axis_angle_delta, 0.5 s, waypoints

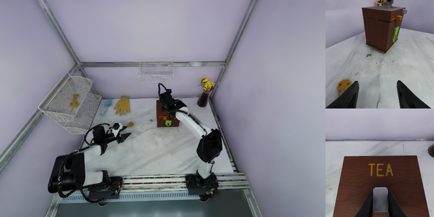R 444 -106 245, 71 -1 -70, 0 -100 2, 22. L 308 193 136, 55 -80 -26, -82 -57 0, 59. Camera -109 -49 904, 63 -2 -78, -3 -100 0

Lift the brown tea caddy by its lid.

right position: 0.1 -0.1 -1.0; rotation: 0.14 0.87 -0.48 1.0; gripper: 0.0
left position: 0.0 0.0 0.1; rotation: 0.00 0.54 0.84 0.4; gripper: 6.0
